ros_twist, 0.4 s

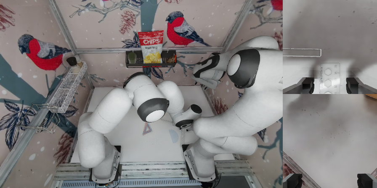R 459 -415 210, 0 1 -100, 72 70 1, 73. L 177 -258 21, 0 0 -100, -29 -96 0, 42. Camera -210 69 894, 65 0 -76, -1 -100 -1

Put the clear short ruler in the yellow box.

right_twist: {linear: {x: 0.000, y: 0.000, z: 0.000}, angular: {x: 0.00, y: 0.00, z: 0.00}}
right_gripper: {position: 0.074}
left_twist: {linear: {x: -0.001, y: 0.001, z: -0.019}, angular: {x: 0.00, y: 0.00, z: 0.00}}
left_gripper: {position: 0.042}
